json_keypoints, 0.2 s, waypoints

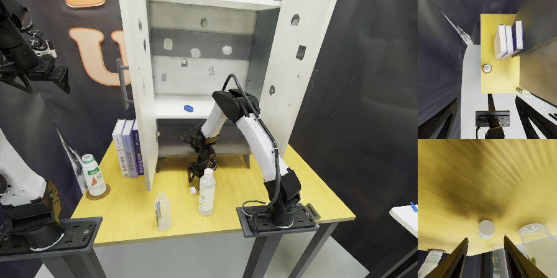R 311 -84 50, -18 25 -95, -78 -62 -1, 56. L 272 357 494, 45 -1 -89, 0 -100 2, 92. Camera -320 -18 683, 84 -15 -52, -14 -99 7
{"right": {"points": [332.5, -115.0, 163.8, 340.5, -60.9, 50.4, 280.7, -108.1, 49.3]}, "left": {"points": [217.7, 358.4, 601.3, 271.8, 300.7, 495.1, 271.4, 412.5, 493.1]}}

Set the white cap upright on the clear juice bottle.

{"right": {"points": [331.8, -126.0, 174.4, 343.3, -70.1, 62.2, 274.7, -103.3, 64.5]}, "left": {"points": [217.7, 358.3, 601.4, 271.8, 300.6, 495.3, 271.5, 412.4, 493.2]}}
